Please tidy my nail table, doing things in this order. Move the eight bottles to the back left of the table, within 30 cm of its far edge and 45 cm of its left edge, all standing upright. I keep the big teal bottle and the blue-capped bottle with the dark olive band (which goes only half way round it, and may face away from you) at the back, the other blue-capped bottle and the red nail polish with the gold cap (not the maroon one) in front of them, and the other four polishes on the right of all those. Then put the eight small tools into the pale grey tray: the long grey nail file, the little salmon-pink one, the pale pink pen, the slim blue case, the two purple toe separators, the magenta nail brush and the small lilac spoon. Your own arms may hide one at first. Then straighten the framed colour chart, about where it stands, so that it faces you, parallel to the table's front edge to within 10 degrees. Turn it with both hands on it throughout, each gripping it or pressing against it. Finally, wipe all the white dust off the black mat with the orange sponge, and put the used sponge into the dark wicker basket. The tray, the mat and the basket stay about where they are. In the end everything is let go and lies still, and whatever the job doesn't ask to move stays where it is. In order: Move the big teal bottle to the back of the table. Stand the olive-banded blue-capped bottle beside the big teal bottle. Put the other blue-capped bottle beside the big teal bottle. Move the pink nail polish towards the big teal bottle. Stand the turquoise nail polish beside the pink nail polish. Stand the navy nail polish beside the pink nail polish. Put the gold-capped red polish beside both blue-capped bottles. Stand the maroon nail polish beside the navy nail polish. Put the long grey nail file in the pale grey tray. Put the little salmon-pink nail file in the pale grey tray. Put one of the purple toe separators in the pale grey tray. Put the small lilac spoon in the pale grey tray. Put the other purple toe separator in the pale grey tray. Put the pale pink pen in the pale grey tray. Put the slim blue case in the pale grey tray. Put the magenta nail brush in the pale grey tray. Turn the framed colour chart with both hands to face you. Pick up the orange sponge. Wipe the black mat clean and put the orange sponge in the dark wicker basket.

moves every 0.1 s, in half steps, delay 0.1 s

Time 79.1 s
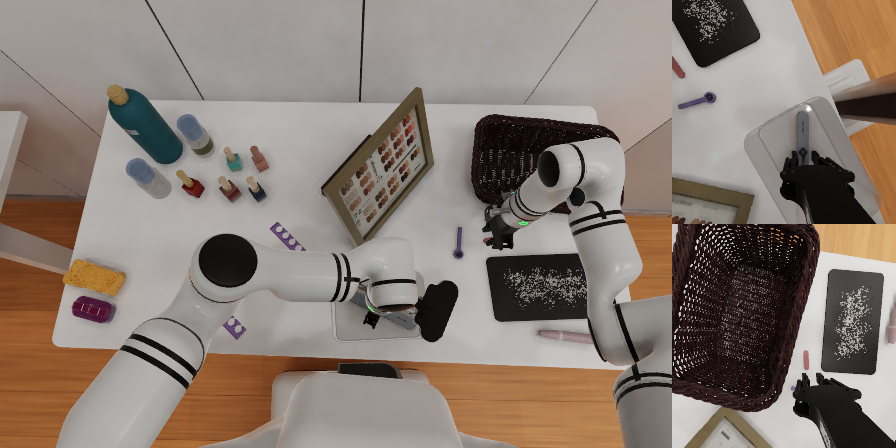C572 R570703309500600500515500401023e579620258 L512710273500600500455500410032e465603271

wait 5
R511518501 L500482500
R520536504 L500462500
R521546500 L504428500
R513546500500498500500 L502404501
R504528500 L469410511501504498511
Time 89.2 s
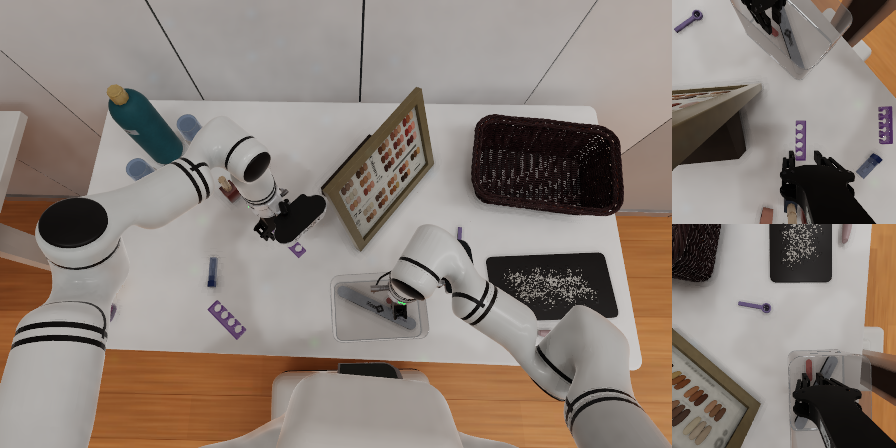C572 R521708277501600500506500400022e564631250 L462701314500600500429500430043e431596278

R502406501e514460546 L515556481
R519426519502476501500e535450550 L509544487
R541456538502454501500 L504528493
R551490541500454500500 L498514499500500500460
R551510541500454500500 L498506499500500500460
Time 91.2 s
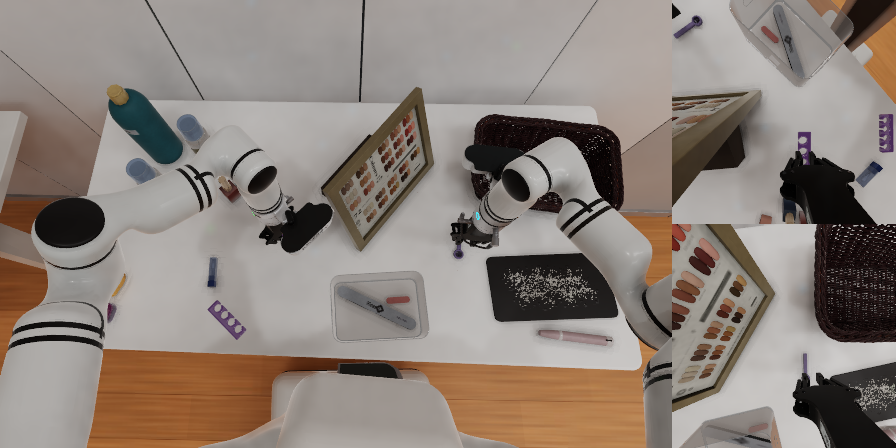C572 R558703307500600500599500486022e584609262 L465701311500600500429500429018e430596278

hold
L516494491500498500490
L531486480500494500490
L560474464500492500490
L578464451499490502490
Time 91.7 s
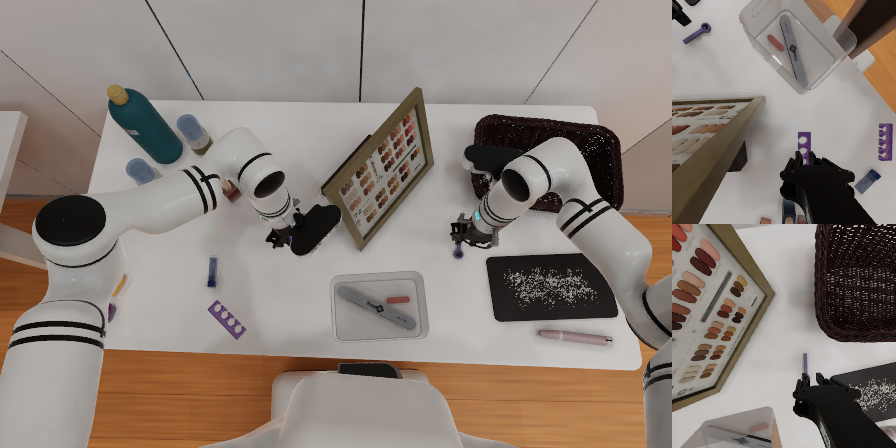C572 R558703307500600500599500486022e584609262 L470699308500600500433500426018e432594278

L594462441500490500490
L601462438500488500490
L603470437500490500490
L607478434500490500490
L607488430500488500490
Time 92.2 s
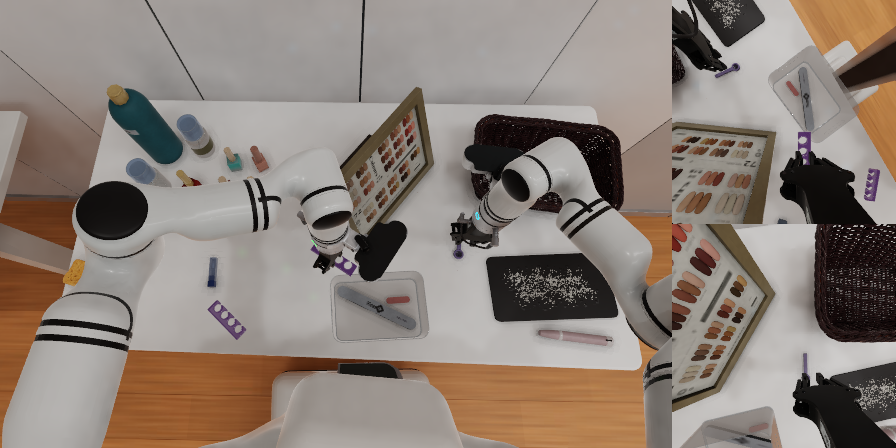C572 R558703307500600500599500486022e584609262 L491691295500600501444500417018e444589280

L609496431500488500490
L600512435498488499490
L591524439498488499490
L552548462
L522568480
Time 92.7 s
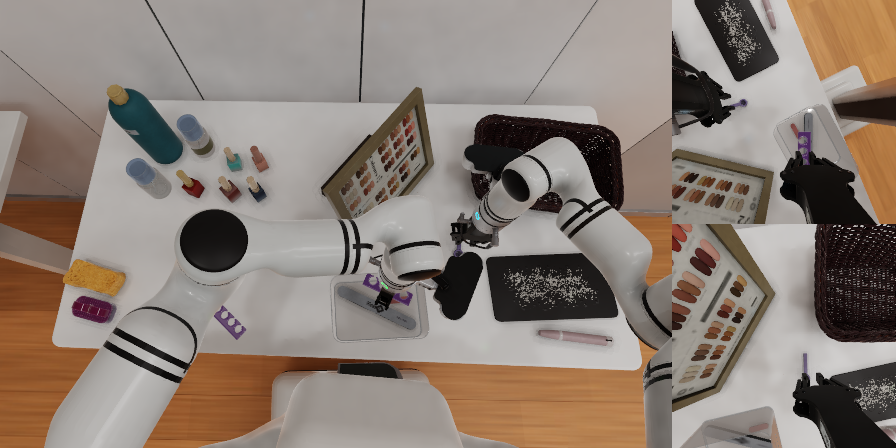C572 R558703307500600500599500486022e584609262 L518692279501600500456501410018e467592273

L500574496
L498568495
L498550495
L498536495
L499520497499500502520
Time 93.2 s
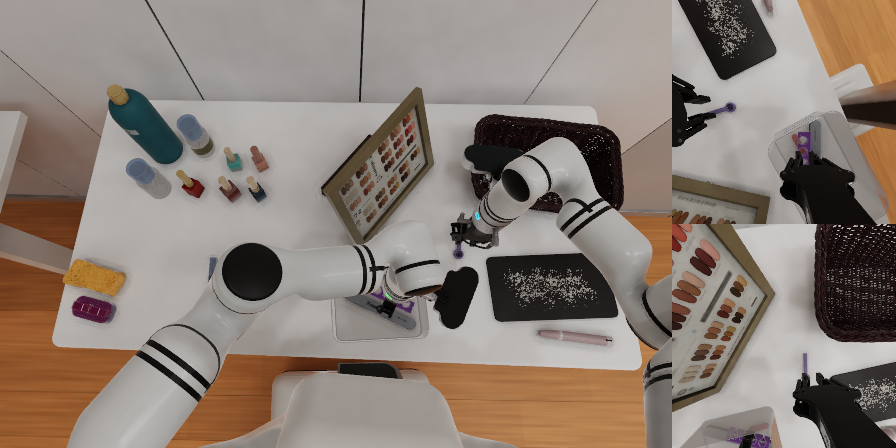C572 R558703307500600500599500486022e584609262 L520707278501600500456500410018e472601268

L496508498499500502520
L499502497500500500516
hold
hold
hold
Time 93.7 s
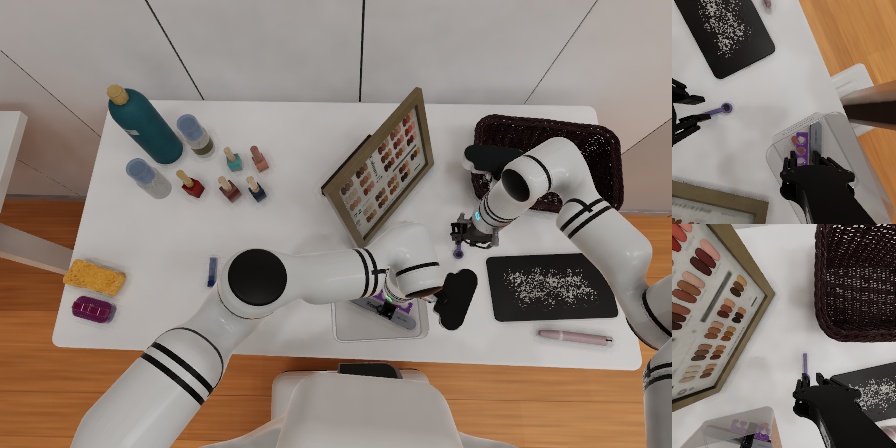C572 R558703307500600500599500486022e584609263 L520708277500600500456500410037e473602267

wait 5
R500518513 L500480500
R499536524500498500500 L500462500
R496546520 L502426501
R495548513 L500400500
R499528506 L459422501500506500506
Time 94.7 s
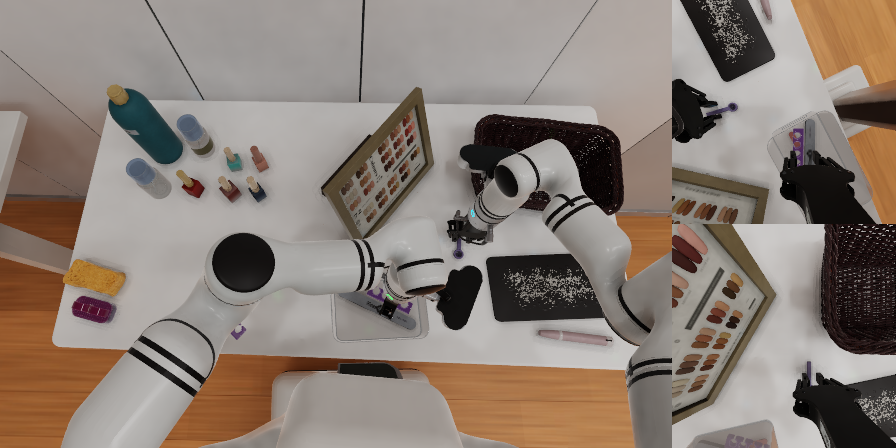C572 R558710310500600500599500487022e579611264 L519698277500600500456500410037e469597271

R499508502 L417454499502510501506
L386488497502510501500
L383506495500510500500
L378516492499510502500
L379516493500510500500
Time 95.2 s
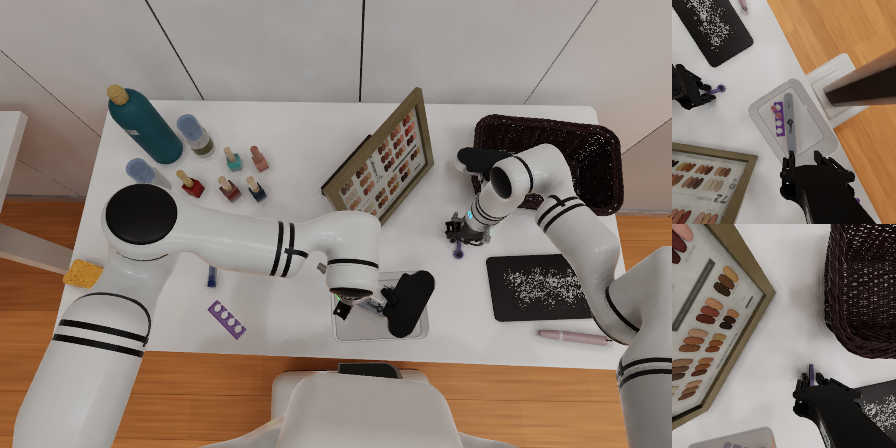C572 R558712311500600500599500487022e577612264 L497692275500600500448500415042e448588279

L379516493500510500500
L379516493500510500500
L380514491498508499500
L379516490498508499500
L378516492500508500500
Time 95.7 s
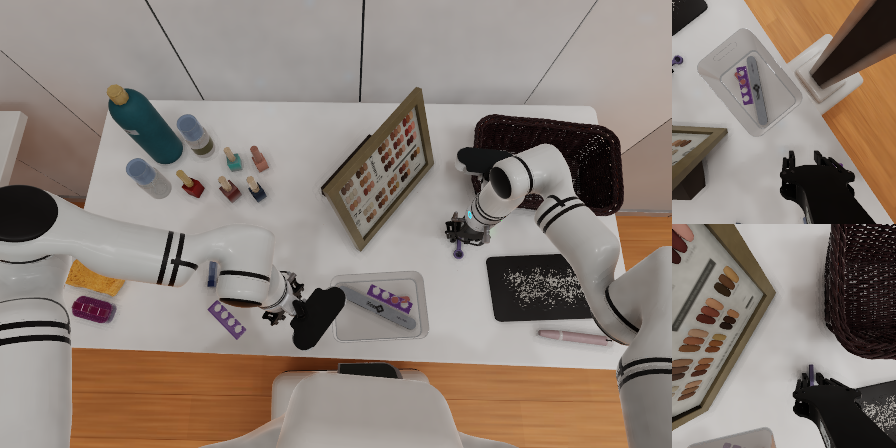C572 R558712311500600500599500487022e577612264 L466696273500600500439500421042e420586277

L377516489500508500500
L385514491500506500500
L389514491499506502500
L417510495
L440508498502500501500
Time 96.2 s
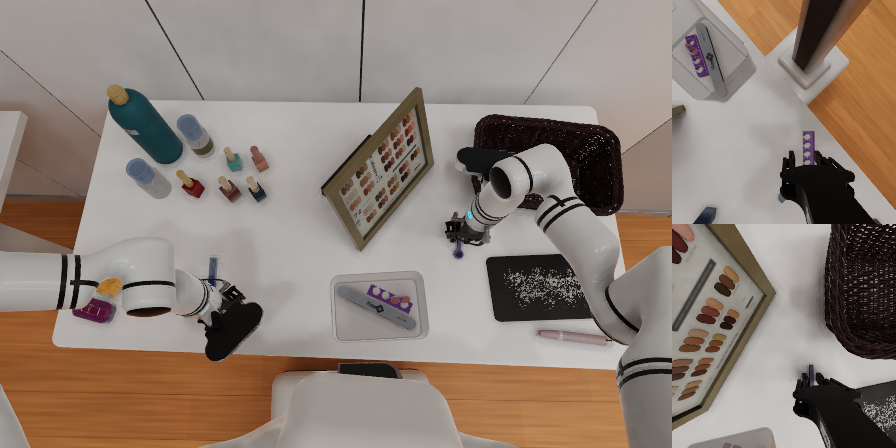C572 R558712311500600500599500487022e577612264 L438700270500600500431500427042e399581265

L472504501
L489500499
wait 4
R500502500
R500504500
R500506500
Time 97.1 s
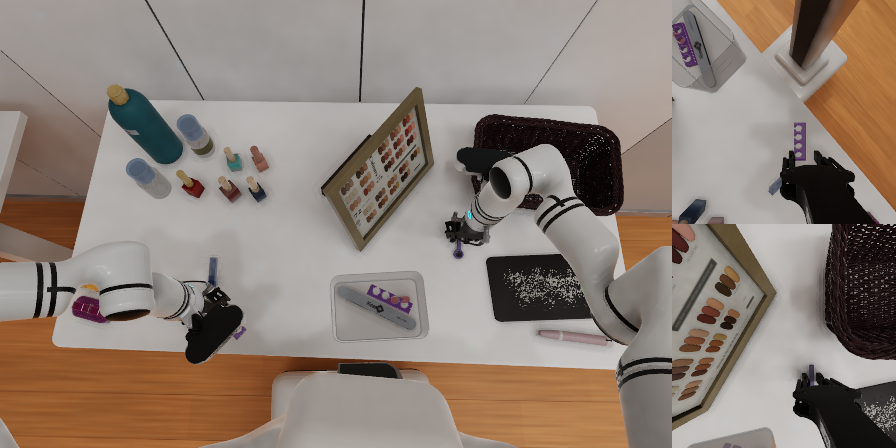C572 R557712311500600500599500487022e577612264 L432700270500600500431500427042e395580262

R500500500
hold
hold
hold
R503504499500500500489
R503508499500500500489
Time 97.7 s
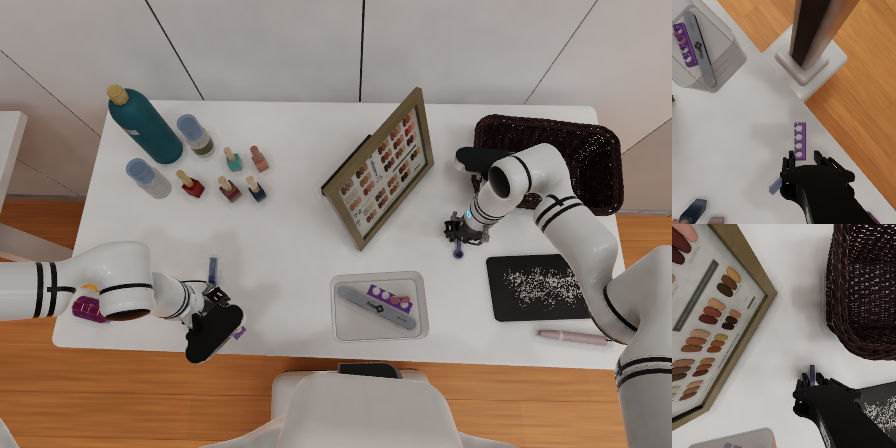C572 R557712311500600500599500488022e576612265 L432700270500600500431500427042e395580262

R502506496500500500493
R502504496
R502504496
R502502496
R502502496
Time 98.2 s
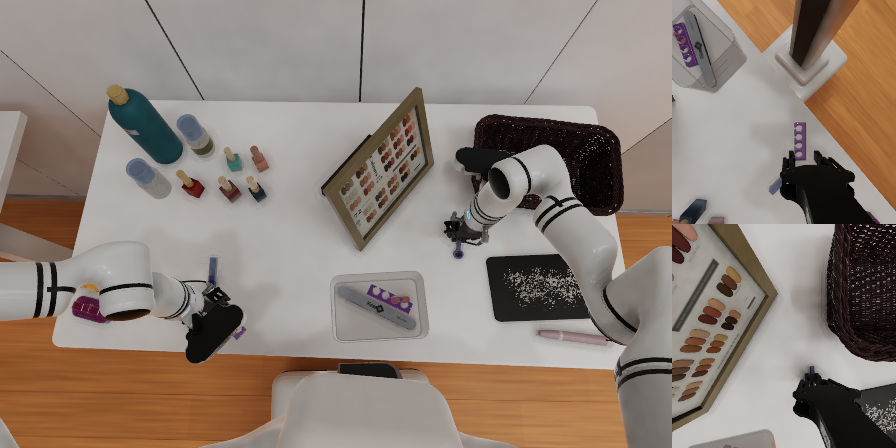C572 R557713311500600501599500488012e576612264 L432700270500600500431500427042e395580262

R502504496
R502502496
R502502496
R502502496498500499488
R502502496498500499488
R501502498500500500493
R501502498500500500493
R501502498498500499493
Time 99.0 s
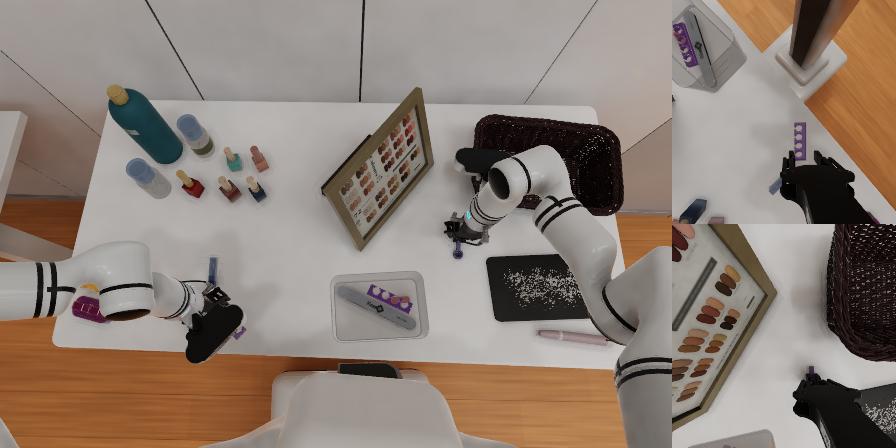C572 R557713311500600501599500488008e576612265 L432700270500600500431500427042e395580262

R501480498
R501460498
R500450504
R499450502
R499468502
